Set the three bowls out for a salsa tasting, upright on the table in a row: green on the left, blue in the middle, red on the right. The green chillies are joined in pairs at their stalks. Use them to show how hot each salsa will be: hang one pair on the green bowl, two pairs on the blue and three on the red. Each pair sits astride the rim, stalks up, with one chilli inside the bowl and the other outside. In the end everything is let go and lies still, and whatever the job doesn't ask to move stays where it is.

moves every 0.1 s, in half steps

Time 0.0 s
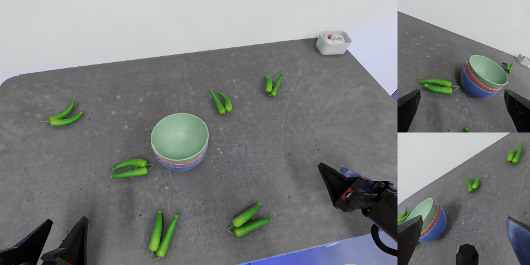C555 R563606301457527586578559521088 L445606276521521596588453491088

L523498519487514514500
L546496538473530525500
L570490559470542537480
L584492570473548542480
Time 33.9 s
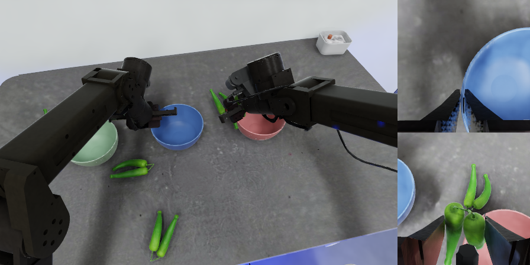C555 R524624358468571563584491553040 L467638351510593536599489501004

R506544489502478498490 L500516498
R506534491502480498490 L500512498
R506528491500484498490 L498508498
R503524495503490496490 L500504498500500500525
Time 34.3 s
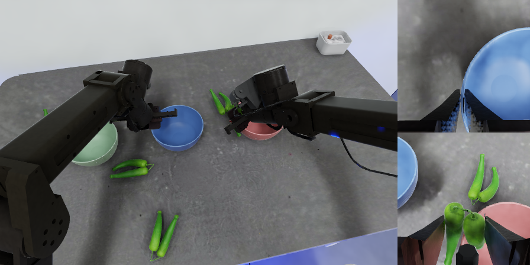C555 R525630356463571560579490561040 L467639351510593537599489501007

R507526495501496496490 L500504498500500500525
R505522497 L499504496500500502518
R505522495501500496490 L499502496
R505516497 L497488495
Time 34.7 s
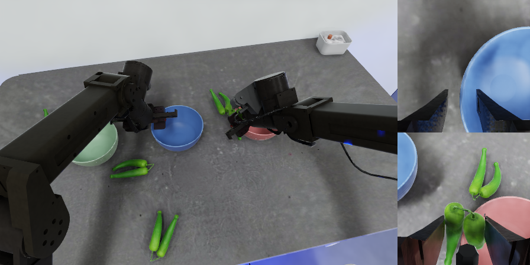C555 R526634355463571560578489561040 L467640351510593536599489501028

R504510499 L499472496
R502506500500498498520 L497448493
R500506498500498498520 L497432493
R500506498498500498517 L454442507498492502500
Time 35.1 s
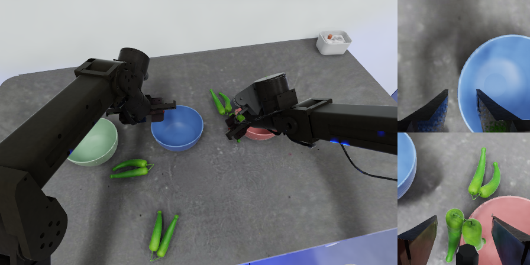C555 R526634355463570561578488561058 L467629351510592538599488501028

R502506498 L410458521498484502500
R505494493 L369492525498488502515
R508478489 L355518520498496500515
R512450480 L363524514500508498522
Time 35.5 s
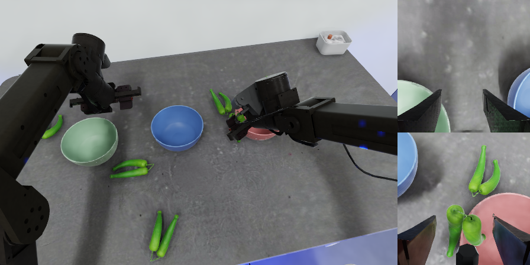C555 R527632353464571560578488561059 L442627356508592539599488508044

R518434473 L369524513505514497514
R542428506498512502500 L370524507511518498519
R563428543493524503500 L369530501513518498513
R585464578480546508500 L371530493516522499513
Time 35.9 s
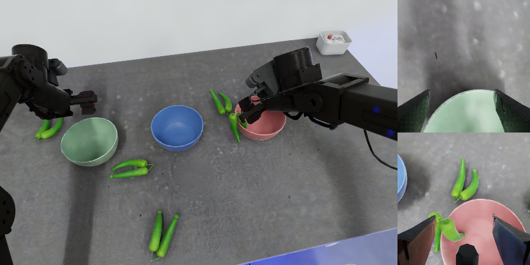C555 R535617358469571563584490553059 L416631356512589543599486500067

R590502593469560514500 L369524490520524500507
R593544596462568517505 L373528483522526502500
R590554593464570519505 L376532479526530505500
R582566590466570520500 L395540475527532507500
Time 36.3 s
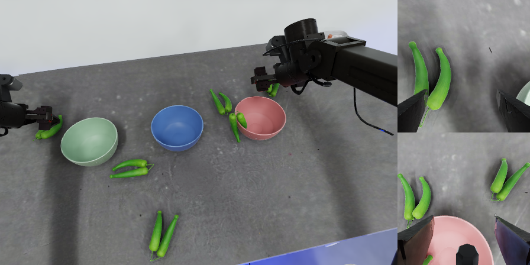C555 R551623379486581557599507515063 L390636352517583553598489485072

R579578587466572520500 L413540475527532509500
R565586572470564517500 L447536490525532509500
R552590555473556515500 L475536501523530509500
R530572532480540510500 L499524506514520503500
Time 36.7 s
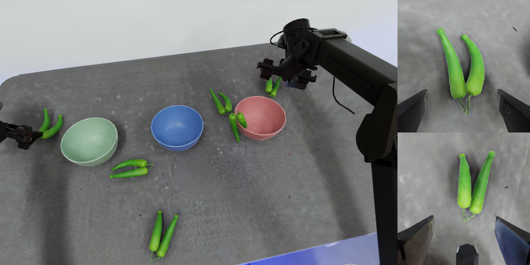C555 R562639393496589546596517477063 L379643349522576561595498468072

R517558516487528506500 L505512505506510499500
R509530506493516503500 L505502503
R506510501496508499500 L504502501
R504502499 L504504501
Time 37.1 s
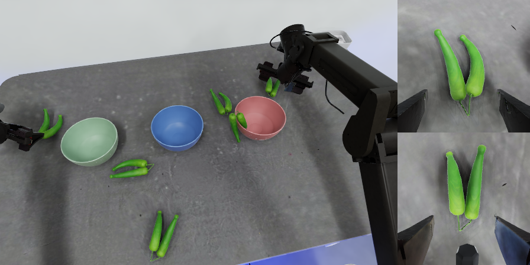C555 R563643395498590543593518468063 L379643350523575562594499466072

R505504497 L506504501
R505508497 L504504501
R505508497
R503504496
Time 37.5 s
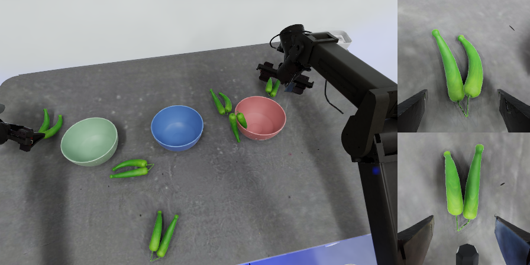C555 R563644395499591542593517467063 L380644350524575562594498465072

hold
hold
hold
R500516512500502500500 L506516509
R501528527500504500500 L513532519500498500500
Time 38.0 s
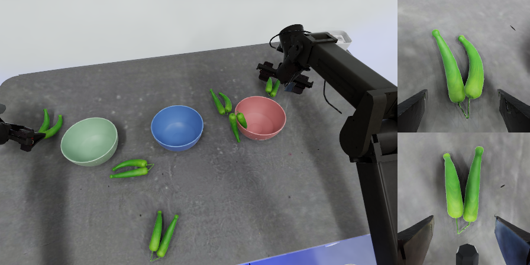C555 R563645397499590543593517466063 L380645351524574562594499465072

R501540525 L514540521
R502540513 L510538520
R502528511 L503530515
R502518513 L500524512
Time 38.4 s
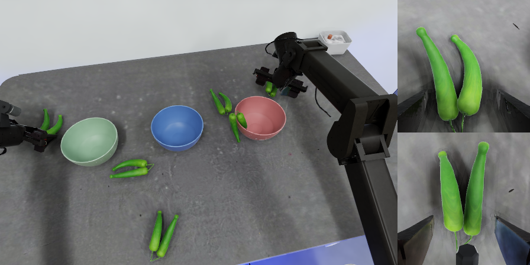C555 R563652399500591541592516465063 L383652354525574562593498464072

R502508509502500500495 L496510507500496502495
R503502505502500500495 L495502503500496502495
R503498505502500500460 L496500499500496502460
R503496505502500500460 L498500500498498502460
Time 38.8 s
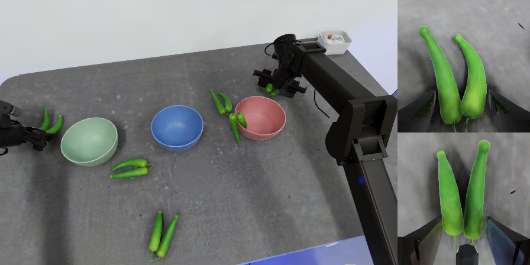C555 R563654399500591541592516465043 L383653355524574563594498465051

R503494505502500500460 L498500498498498502460
R504496503502500500460 L498498500498498502460
R502486502502500500460 L498488498498498500460
R500474502502500500460 L500474498498498500460
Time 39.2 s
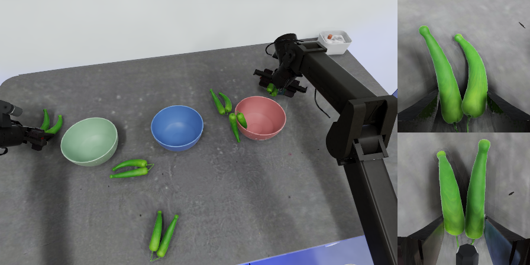C555 R564652400500591542592516465041 L383652355524575562594498466047

R500454488 L511454496493494493490
R500452469 L519440496488490487490
R499436445 L552428484480484478490
R496424430 L579422473473480470490
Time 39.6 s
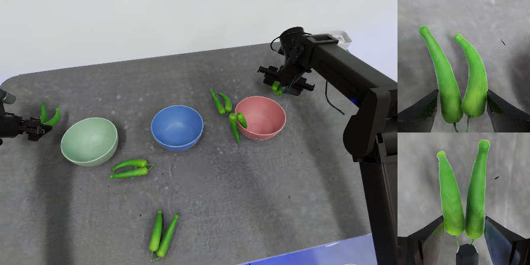C555 R564643391500592540592515465041 L388641353527578557595486473047

R490418408495508513490 L604420468470478466490
R488418396485518526490 L613422463470476466490
R482426382470528539490 L620432459470476466490
R480432376462534548490 L621438457468476467490
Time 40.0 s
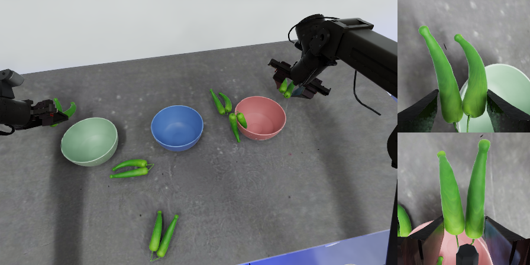C555 R562628372489594531584526452041 L410626347536580547593464490047

R477442381455536552490 L625446457468476467490
R475444391455538552490 L627448456468476465490
R470450402455538552490 L629452456468474465490
R467450410455538554490 L631452457470474466490
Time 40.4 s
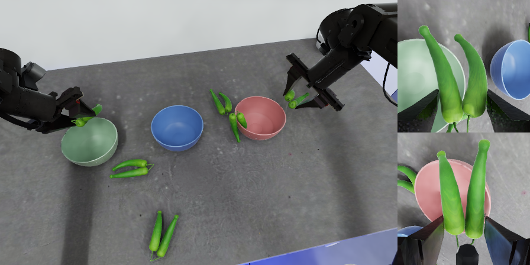C555 R558618353463592511560533427041 L435617340547580537583446512047

R463456421455536554490 L633460457468474465490
R461458429453536554490 L633462457469474463490
R456460442455536552490 L633474457467472461490
R455462450455538554490 L634478461467472461490
